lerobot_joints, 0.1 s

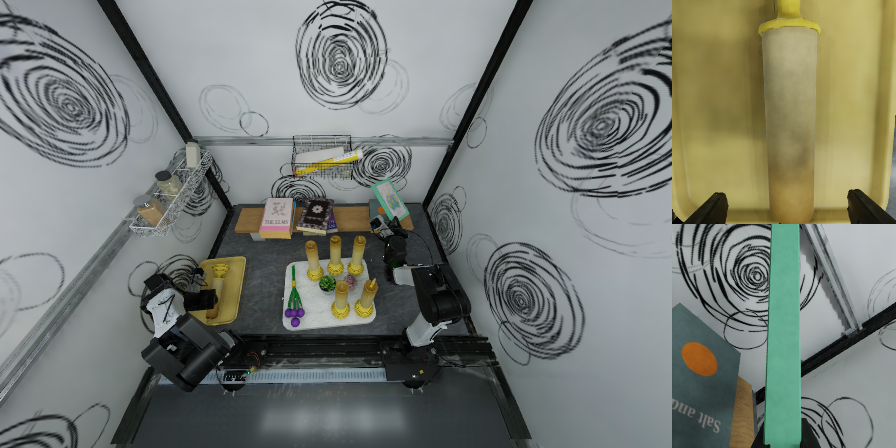R joints 10 95 34 66 23 -55, 449 -289 225, 97 -22 7, -19 -57 80, 15. L joints 52 67 41 -50 12 44, 162 454 85, 30 5 -95, 13 -99 -1, 73. Camera -110 -40 885, 63 -1 -78, -1 -100 0
{"right_j1.pos": 9.6, "right_j2.pos": 95.4, "right_j3.pos": 33.8, "right_j4.pos": 66.3, "right_j5.pos": 23.5, "right_j6.pos": -55.1, "right_grip.pos": 16, "left_j1.pos": 52.0, "left_j2.pos": 67.3, "left_j3.pos": 40.9, "left_j4.pos": -50.5, "left_j5.pos": 11.9, "left_j6.pos": 43.5, "left_grip.pos": 82}

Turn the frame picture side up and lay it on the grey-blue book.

{"right_j1.pos": 13.9, "right_j2.pos": 99.0, "right_j3.pos": 36.8, "right_j4.pos": 64.0, "right_j5.pos": 38.7, "right_j6.pos": -79.3, "right_grip.pos": 0, "left_j1.pos": 52.0, "left_j2.pos": 67.3, "left_j3.pos": 40.9, "left_j4.pos": -50.5, "left_j5.pos": 11.9, "left_j6.pos": 43.5, "left_grip.pos": 82}
